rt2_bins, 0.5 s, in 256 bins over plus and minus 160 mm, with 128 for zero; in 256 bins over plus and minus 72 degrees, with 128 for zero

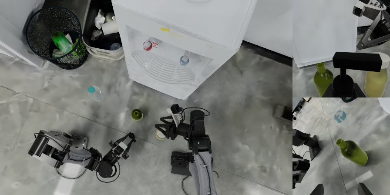R 153 -125 163, 14 89 -43, 66 -41 -63, 47. L 73 -7 156, 84 -55 -4, -55 -84 -3, 24. Camera 81 -69 1447, 13 2 -99, 15 -99 0

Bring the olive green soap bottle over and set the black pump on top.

0 128 128 128 128 128 128 122 191 130 118 127 129 138 255
